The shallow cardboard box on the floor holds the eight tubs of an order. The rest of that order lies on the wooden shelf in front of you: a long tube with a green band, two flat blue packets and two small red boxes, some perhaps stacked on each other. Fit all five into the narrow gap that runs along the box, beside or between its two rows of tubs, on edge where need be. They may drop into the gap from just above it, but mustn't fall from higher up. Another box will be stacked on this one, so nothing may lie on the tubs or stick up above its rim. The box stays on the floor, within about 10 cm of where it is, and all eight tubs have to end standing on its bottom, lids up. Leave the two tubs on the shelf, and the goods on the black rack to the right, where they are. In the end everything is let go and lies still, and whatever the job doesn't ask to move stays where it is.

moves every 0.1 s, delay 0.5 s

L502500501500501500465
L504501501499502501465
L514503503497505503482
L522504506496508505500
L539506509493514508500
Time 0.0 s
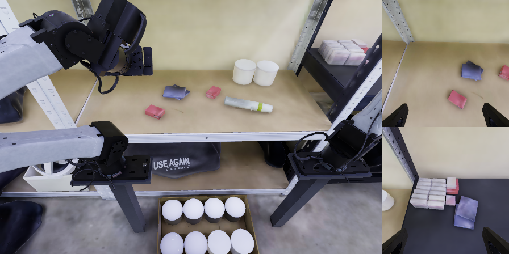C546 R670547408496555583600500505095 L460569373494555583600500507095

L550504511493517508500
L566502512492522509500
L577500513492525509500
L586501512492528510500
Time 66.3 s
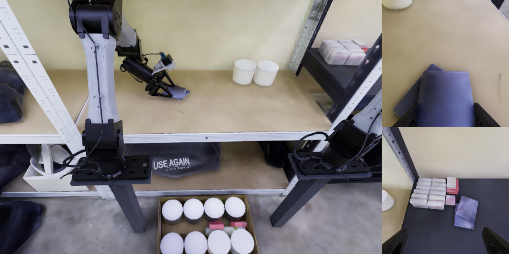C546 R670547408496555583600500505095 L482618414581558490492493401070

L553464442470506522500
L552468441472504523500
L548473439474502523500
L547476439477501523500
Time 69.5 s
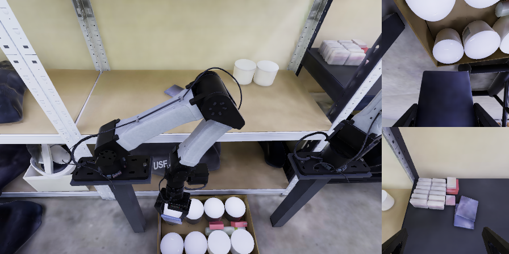C546 R670547408496555583600500505095 L485685314489592463599505485070

L525508509507494492500
L522506509506497493500
L521504509505498493500
L521504508505498493500
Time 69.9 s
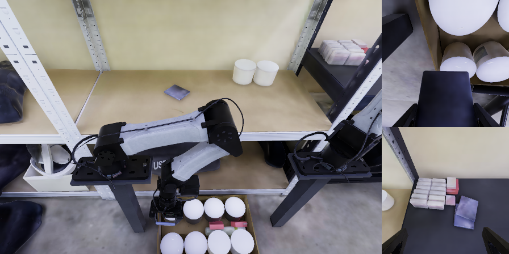C546 R670547408496555583600500505095 L483695315493595469600508501070

L520503508505498493500
L519503508505499494500
L517502507504499495500
L512501505503500496500
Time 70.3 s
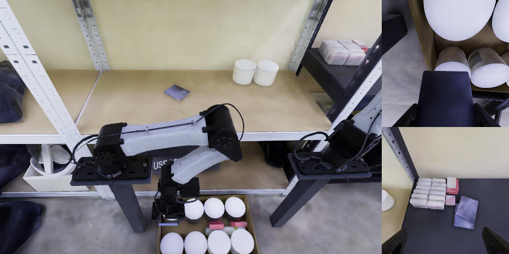C546 R670547408496555583600500505095 L484697315495596471600507505070

L507500502
L505499501
L503499500
L502499499
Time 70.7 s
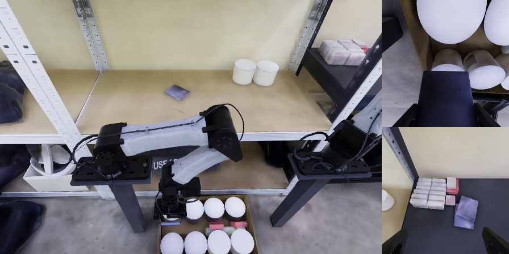C546 R670547408496555583600500505095 L487698316498596474600503506070

L502499499
L502499499
hold
hold
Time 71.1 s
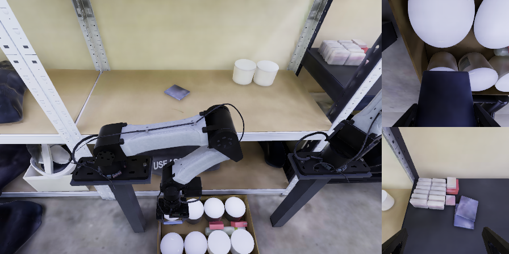C546 R670547408496555583600500505095 L488698317500597475600501506070

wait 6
L500501501
L500503502501499500500
L498510504502498500500
L497516505503498500500
L493526505
L486533504502500503500
L482539505501501504500
L484541506501500503500
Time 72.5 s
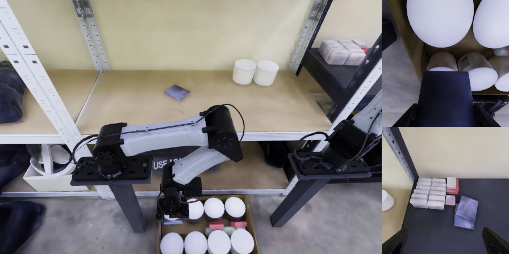C546 R670547408496555583600500505095 L489698317501597476600501506070

L483540507501501503500
L481538507501500504500
L480532507501501504500
L479528506501501505500
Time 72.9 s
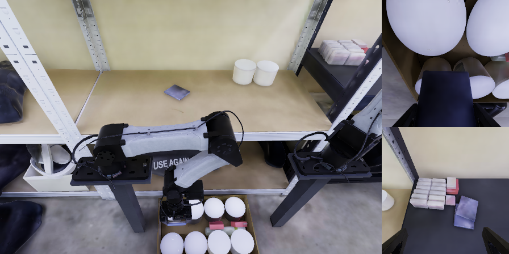C546 R670547408496555583600500505095 L492706318503597477600498507070

L476521504501501506500
L474516503500501506500
L473511502500502506500
L474508502500501506500
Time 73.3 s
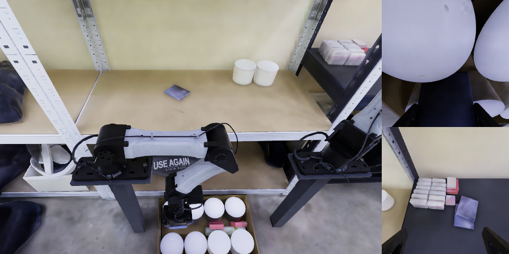C546 R670547408496555583600500505095 L493718319506597477600496508070

L475507501500501506500
L475506500500501506500
L475506500500501506500
L475506500500501506500
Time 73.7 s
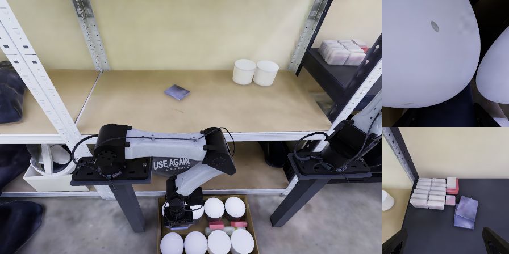C546 R670547408496555583600500505095 L494722320506597478600496508070

L478505500500501506500
L485503501500501504500
L495501501
hold
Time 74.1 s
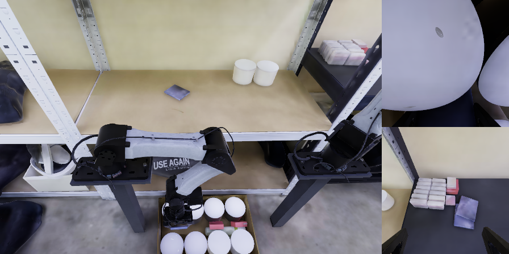C546 R670547408496555583600500505095 L493722320505597478600496508070

hold
hold
L501500500500500500514
L501500500500500500512
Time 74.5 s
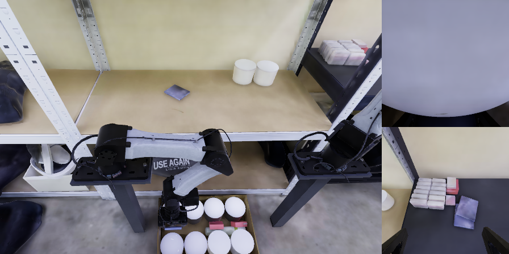C546 R670547408496555583600500505095 L487723320500597478600501507070

L500500500500500500507
hold
hold
hold
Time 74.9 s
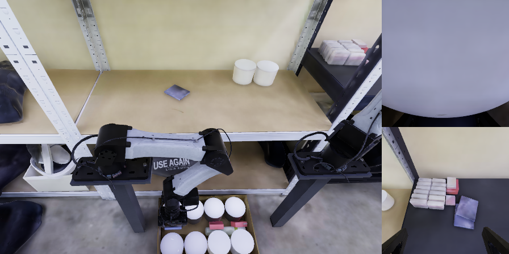C546 R670547408496555583600500505095 L487723320500597478600501506074

L500498500
L500495500
L500486500
L500477500
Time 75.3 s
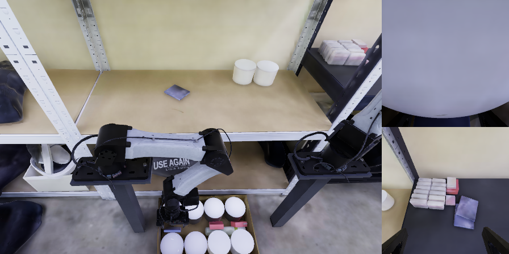C546 R670547408496555583600500505095 L487723320500597478600501506082

L502461500501499501500
L512450502502498500500
L518442502503496504513
L522440503505493508513
L524436502506492512508
L520433501507490515500
L513427501507488518500
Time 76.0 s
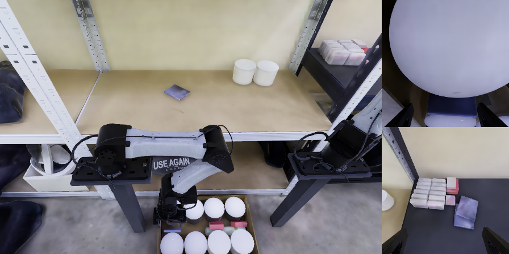C546 R670547408496555583600500505095 L485715320497597478600505506081

L506423501508487521500
L501418501508487522500
L500415500509487522500
L501413501510487521500
